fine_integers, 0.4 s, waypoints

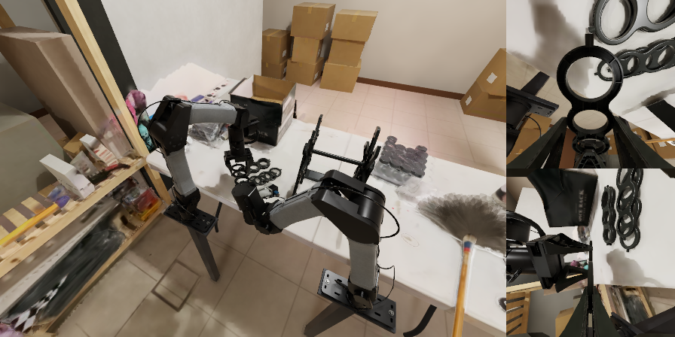R 154 154 124, 74 61 -28, -21 -18 -96, 6. L 213 201 112, -22 -17 -96, 64 -77 -1, 63. Camera -276 -107 706, 63 32 -71, 45 -89 0
15430,15443,12414,-17193,7972,-6132,603,21330,20135,11196,28475,10395,-4021,6268

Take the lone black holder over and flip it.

15429,15444,12415,-17264,7905,-6223,0,21321,20157,11302,28494,10398,-3896,7210
